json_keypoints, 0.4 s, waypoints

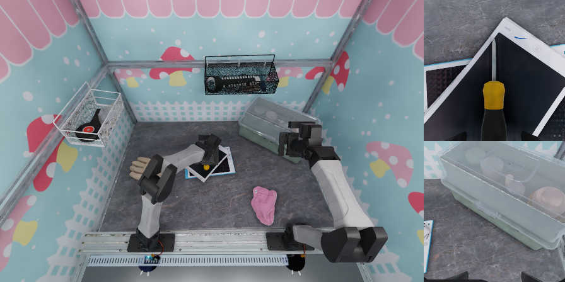R 332 -310 229, 74 -3 -67, -3 -100 1, 74. L 381 65 39, 50 1 -86, -3 -100 -3, 74. Camera -121 38 886, 62 0 -79, -1 -100 0
{"right": {"points": [242.9, -307.1, 309.3, 333.4, -263.7, 228.7, 330.7, -357.1, 229.5]}, "left": {"points": [320.6, 63.9, 142.4, 379.6, 18.2, 37.4, 382.8, 111.9, 40.3]}}

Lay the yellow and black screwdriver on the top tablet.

{"right": {"points": [243.0, -307.1, 309.6, 333.5, -263.6, 229.0, 330.8, -357.1, 229.8]}, "left": {"points": [308.3, 106.1, 230.0, 364.3, 57.2, 124.7, 370.9, 150.7, 126.5]}}
